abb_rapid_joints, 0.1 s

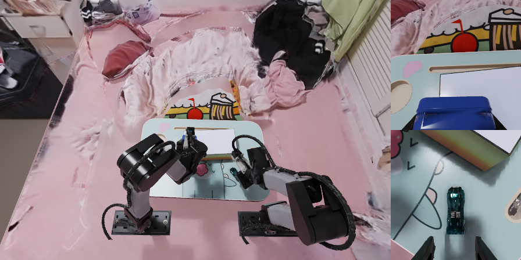R joints 12 75 13 -7 -9 -20, 196 -160 67, 31 22 -92, 56 -83 -1, 46. L joints -43 108 27 40 -38 -22, 332 64 109, 86 5 -52, 0 -100 -9, 64. Camera -112 13 995, 49 2 -87, 1 -100 -2
T_ROB_R: MoveAbsJ [12.4,75.2,13.1,-6.9,-8.7,-20.0], vmax, fine, tool0;
T_ROB_R: g_MoveTo 45.6;
T_ROB_L: MoveAbsJ [-42.7,107.7,26.9,40.1,-37.8,-21.6], vmax, fine, tool0;
T_ROB_L: g_MoveTo 63.7;

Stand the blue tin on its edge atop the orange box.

T_ROB_R: g_MoveTo 45.2;
T_ROB_L: MoveAbsJ [-43.7,109.5,28.3,46.2,-40.0,-23.4], vmax, fine, tool0;
T_ROB_L: g_MoveTo 58.4;
